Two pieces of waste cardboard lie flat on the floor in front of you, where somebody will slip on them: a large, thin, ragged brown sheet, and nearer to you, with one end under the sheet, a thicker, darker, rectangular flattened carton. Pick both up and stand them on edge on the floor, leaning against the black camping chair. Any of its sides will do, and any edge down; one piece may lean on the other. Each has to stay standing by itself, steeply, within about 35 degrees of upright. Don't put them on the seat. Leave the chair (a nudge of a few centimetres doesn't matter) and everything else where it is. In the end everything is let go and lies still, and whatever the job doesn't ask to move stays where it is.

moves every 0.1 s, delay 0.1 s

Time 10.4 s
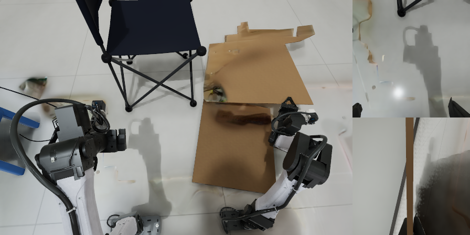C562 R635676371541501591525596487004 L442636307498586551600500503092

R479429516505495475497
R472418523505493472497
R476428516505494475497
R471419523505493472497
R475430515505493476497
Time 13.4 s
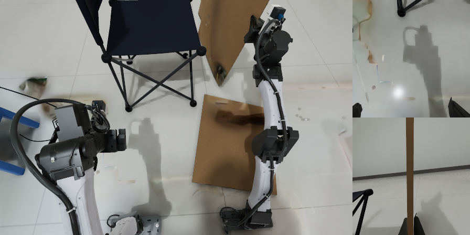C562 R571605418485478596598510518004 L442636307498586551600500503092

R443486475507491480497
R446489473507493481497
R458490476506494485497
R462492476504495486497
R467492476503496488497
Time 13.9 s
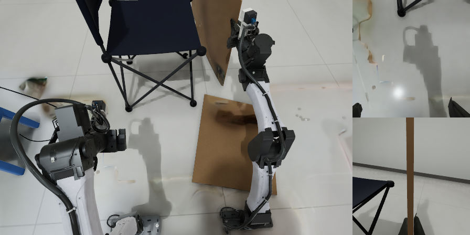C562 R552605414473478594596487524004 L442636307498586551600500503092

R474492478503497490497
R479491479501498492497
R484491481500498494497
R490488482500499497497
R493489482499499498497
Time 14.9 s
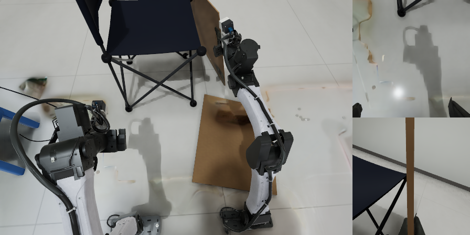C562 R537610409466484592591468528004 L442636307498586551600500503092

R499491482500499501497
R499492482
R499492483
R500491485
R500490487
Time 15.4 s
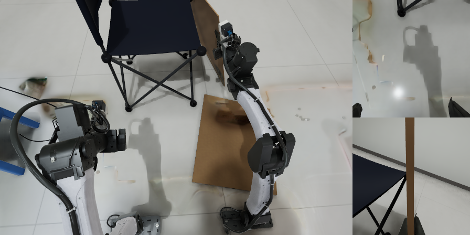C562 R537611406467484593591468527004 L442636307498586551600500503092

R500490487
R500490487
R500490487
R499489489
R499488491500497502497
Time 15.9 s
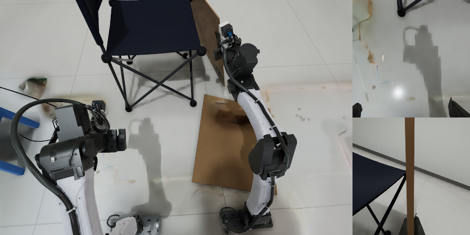C562 R538611405467485593591468526004 L442636307498586551600500503092

R498486492501497502497
R498487493502497502497
R498489494501497502497
R497490495502497501497
R497490496502497501497
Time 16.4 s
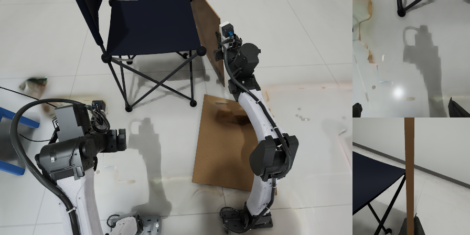C562 R538611404468486594591468527004 L442636307498586551600500503092

R497491496502498501497
R496491496502498501497
R496491496
R496491496
R496492496
R497492496
R497492497
R497492497
R497492497
R497493497
R497493497
R497494497
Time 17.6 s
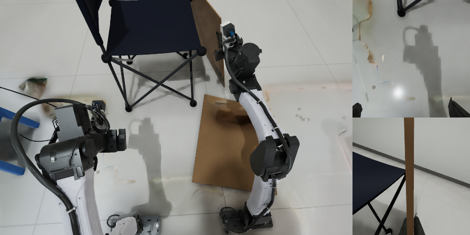C562 R538611404467486594591469527004 L442636307498586551600500503092

R497494497
R497494497
R497494498
R497495498
R497495498
R497495498
R497495498
R497495498
R497495498
R498495498
R498495498
R498496498
R498495498
R498496498
R498496499
R498496499
R499498499501500500540 L500500500500500500483
R500500500500500500540 L500500500500500500483
R511508505498506498540 L500500500500500500491
R534529521494515497533
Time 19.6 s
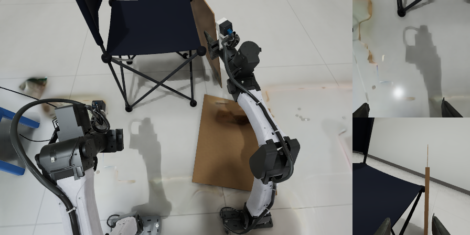C562 R528600397453478585587470540047 L442636307498586551600500503076

R546548528491520496523
R547555533489521496507
R547557535488522496500
R547557538488523496500
R547560540488523496500
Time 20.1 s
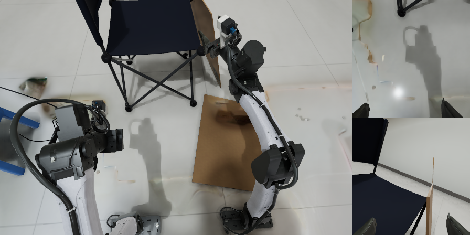C562 R526595392449474582585469543074 L442636307498586551600500503076

R547561541487523496500
R547561541487523496500
R543553537489522496500
R538543526492520497500
R533536506494517498500
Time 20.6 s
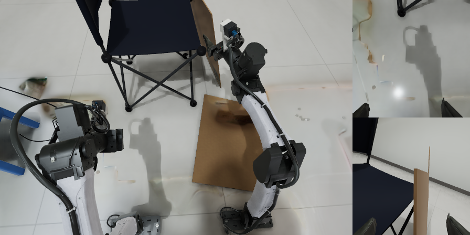C562 R532603396454481587587469540074 L442636307498586551600500503076

R531527487496513500500
R529506481500511501500
R528487470503510501500
R529483465504509501500
R532489461503508501500
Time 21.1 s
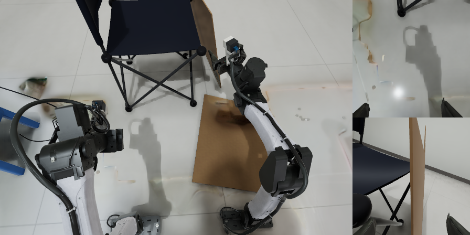C562 R539616390459489591588470536074 L442636307498586551600500503076

R528490472503508501500
R529498476498508502500
R531507477494508503500
R536511474491509504500
R530504480494509504500
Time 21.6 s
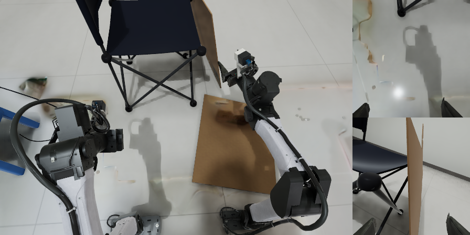C562 R547618377461492592589471536074 L442636307498586551600500503076

R531505482492509505500
R533513483488509505500
R536517484486510505500
R537516483486510505500
R537516482486510505500
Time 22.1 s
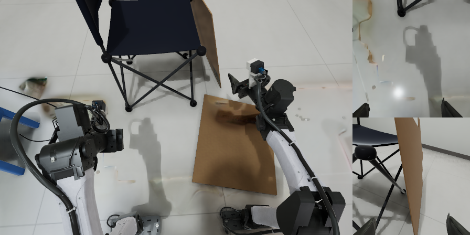C562 R556625369464506593591479537074 L442636307498586551600500503076

R535514484488509505500
R534515484487509505500
R535519483485509505500
R533517484487509504500
R531514485489508502500 L512508505499501499500
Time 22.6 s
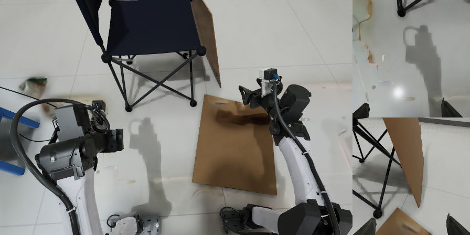C562 R569636360468527591594495535074 L442636307498586551600500503076

R530515485488508502500 L524516510497503497500
R531515485488508501500 L532522513496503496500
R526506490493507499500 L523517510496501497500
R526503491494506498500 L523519511496500497500
R528504490492506498500 L525520513496500497500
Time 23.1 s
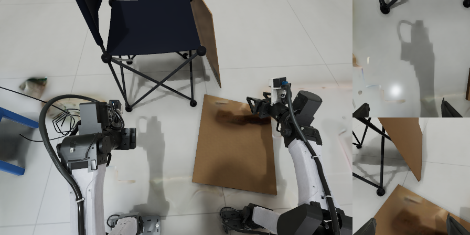C562 R578646352468543585595510530074 L452642310505588547600497496076

R532505489491507497500 L531524514495502496500
R527499495495506496500 L523519511495500496500
R528503496494505495500 L524520511496500496500
R530510494491505496500 L528520513496501496500
R535515493489505496500 L533524513495502496500
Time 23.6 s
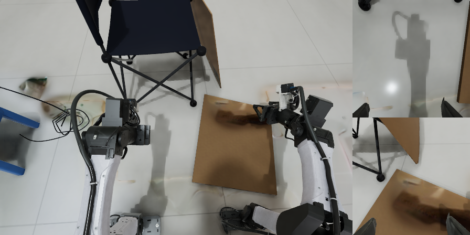C562 R585651345469554578595519525074 L464649315511590543599492492076

R529511497492505495500 L525521510495501497500
R529510496492504495500 L525520510495501497500
R530512493490504495500 L528520512496502496500
R535516491488504496500 L533524514495503496500
R530512496491503495500 L526521509495502496500
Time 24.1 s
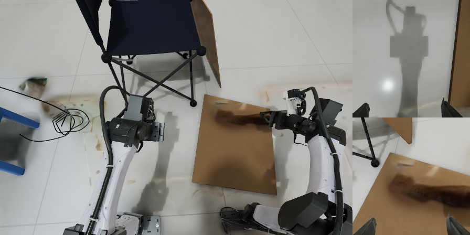C562 R593659339468565569594527518074 L475658321516591538599488488076

R530513495491503494500 L528521509495502495500
R531514492489503494500 L531521511495502495500
R535518489487503495500 L537525513494503494500
R532516493490502493500 L529520509495503495500
R533518492489502493500 L529517510496503495500
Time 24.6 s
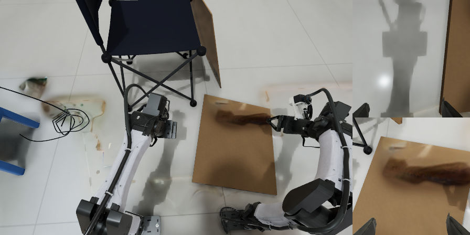C562 R601665333466573559593535511074 L487667325520593531597483485076

R534519489487502493500 L532515512497503494500
R538522487485503493500 L539520515496504494500
R533519490488502492500 L532513513497503494500
R532521489487501493500 L532509515498503494500
R532523486485501494500 L535507518499503493500
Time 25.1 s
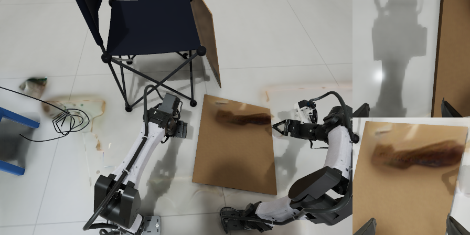C562 R608671328464580548592539504074 L498678328525594522596479482076

R536528483483501494500 L541511520499504493500
R531524486486501493500 L533510514498503494500
R527527487486500493500 L532510514498503494500
R523531487486500493500 L535510517498504493500
R522539485484500494500 L540514519498504492500
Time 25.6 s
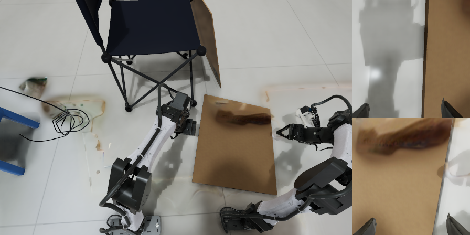C562 R615679324462585537591542496074 L509685333530594517594474480076

R519531487487500494500 L531511513498503494500
R509533490489499494500 L529513511498503494500
R501537492491499494500 L531514513499503494500
R496539490491499495500 L531515513499503494500
R490539491491500496500 L526522507499503495500
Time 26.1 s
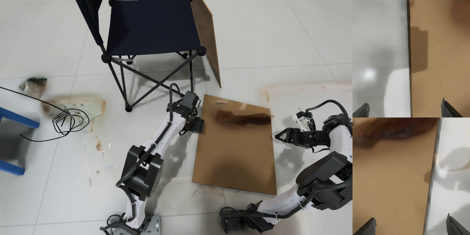C562 R618689322463588532591541493074 L519692337535593513592469477076

R488535494492500496500 L521521506500502496500
R487531495492500496500 L516521503500501497500
R493521495492500495500 L511519497
R498517494493500495500 L507521494496501499500
R501516494494500495500 L506521495497501499500
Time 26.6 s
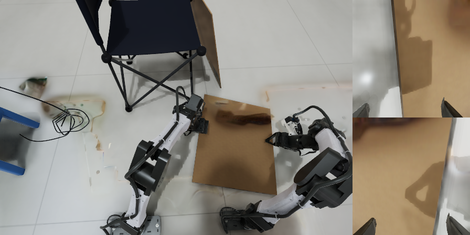C562 R612701322462588529591542492074 L526700340538591513591466475076

R501517494494500495500 L505521496
R501516494493500495500 L505520494497500500500
R501513494493500495500 L505516494497501500500
R501515494493500495500 L505515495497501500500
R502517494493500495500 L504515496
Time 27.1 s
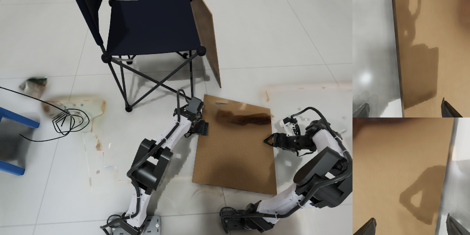C562 R611703322463588529591541492074 L527704340539591513590465475076

R501518494493500495500 L503517496
R501519494493500495500 L503517495
R501517493493499495500 L503514495
R502515493493499496500 L503511495
R503514493493499496500 L503510496
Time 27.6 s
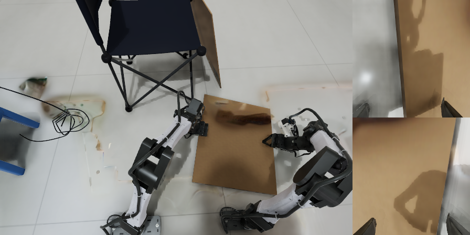C562 R611705322463588530591541492074 L527707340538591513591465475076

R503513493493499495500 L503510496
R503513493493500496500 L503510496
R503513494493500496500 L503510495
R503512494493500496500 L504509496
R503509495495500496500 L503510495
R502505496496500497500 L503509495
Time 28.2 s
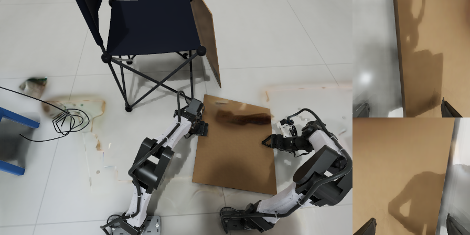C562 R611707322464589527591539491074 L527707340539591513590465475076

R502505497497500498500 L503509495
R502505497497500498500 L502509495
R502505497497500498500 L502509495
R502505497497500498500 L502509495
R502505497497500498500 L502509495
R502505497497500498500 L502509495
R502505497497500498500 L502509495
R502505497497500498500 L502509495
R502505497497500498500 L501509495
R499500497497500498500 L504503494
R496496498497500498500 L507496494
R489497499497500498500 L514497493
R484498500 L521497494
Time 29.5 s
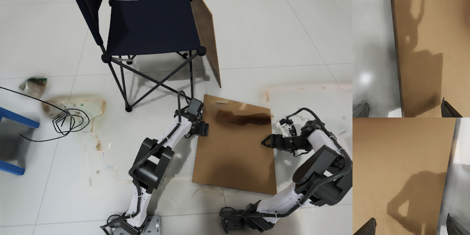C562 R610707322466590525592537491074 L528707339539591513590465475076

R478498500 L524498494
R475498501 L524499496
R467497502 L526497496
R458495503500500505500 L529496495
R500500500500500500500 L500500500500500500500
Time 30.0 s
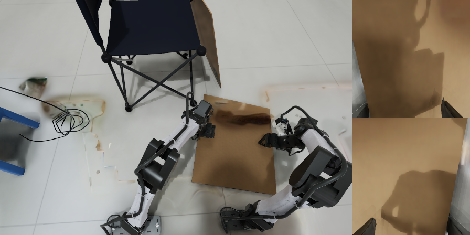C562 R608708323475594523595528488075 L535707337538592512590466474076

R500500500500500500500 L500500500500500500500
R498499501 L501500498
R497499500 L501499498
R497499499 L501500498
R495495498501499507500 L503498498499502497500
R493492497501498511500 L506495497498503496500
R489492499502498513500 L511496496498503496500
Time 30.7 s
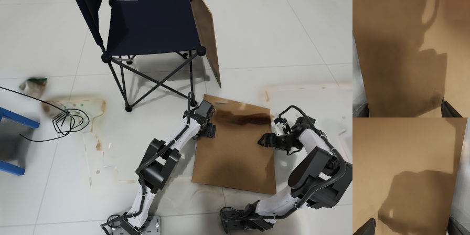C562 R608709323478595523596525488075 L535707338536592513591468476076

R483493504504498513500 L517496496498503495500
R474493507504498510500 L526495494498503495500
R465493508504498510500 L534495493498503495500
R461478505508498509500 L535480489503503494500
R455463500512497509500 L535465484508504492500
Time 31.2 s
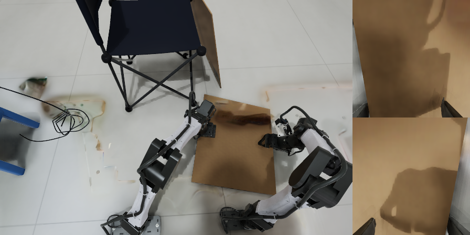C562 R608708321475594522595529487075 L535707338534593512592469478076

R454447498517496510500 L531448480512506489500
R453435499521495512500 L528432476514507487500
R456449504518493514500 L529432478511508486500
R460465509515493515500 L533436484510508486500
R457460506518492515500 L530428482514509486500
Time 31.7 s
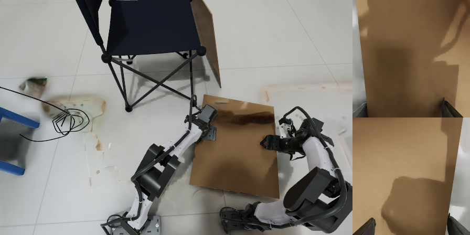C562 R605696318484594531597521487076 L533704335530593522594475478076

R458463505517492515500 L531433481512510485500
R460464508516492515500 L533434484511510485500
R458454505520491515500 L531424481516510485500
R459461504518491516500 L532433480513511485500
R460464506517491515500 L533435481511511486500
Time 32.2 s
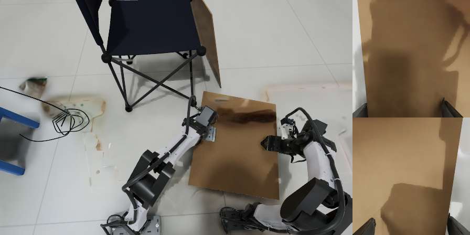C562 R603691316485592536597520489076 L532698334530591529594476477076

R455454503522489514500 L528427476516511485500
R455461502520489515500 L528434476514511485500
R457463505519489515500 L530437478512511486500
R454454502523488514500 L527428475517512486500
R455462501520488515500 L528437474514513486500
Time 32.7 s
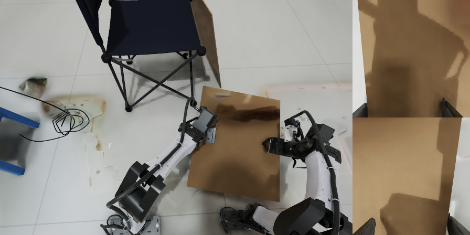C562 R601683314487588545598519491076 L529689331530587539595478476076

R457463504519487514500 L529439476512513486500
R453454501523486514500 L526431473516513486500
R454460501520486514500 L527439473514514486500
R449446495527485512500 L521425465519514486500
R452454499523485513500 L525434471516514487500
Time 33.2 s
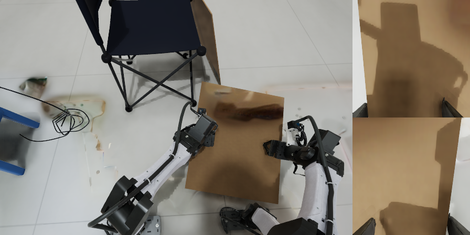C562 R598676310489583554598518493076 L526681328531581550595480474076

R444448497527483512500 L517428467520514487500
R436443497530481512500 L509423466524514488500
R439451497526481513500 L512432468519515488500
R431449503528480513500 L505430474522515489500
R423453507527478514500 L497433478523514490500
